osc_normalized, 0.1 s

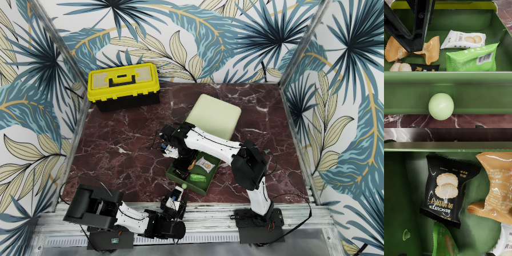R 202 -3 93, -16 -1 -99, 87 -47 -14, 56. L 99 20 50, 82 -44 -36, -47 -88 1, 44. Camera -111 -10 962, 50 -2 -86, -3 -100 1

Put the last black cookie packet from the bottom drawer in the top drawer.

[0.000, 0.009, 0.000, -0.024, 0.014, -0.024, -0.28, 0.000, 0.000, 0.000, 0.000, 0.000, 0.000, 0.03]
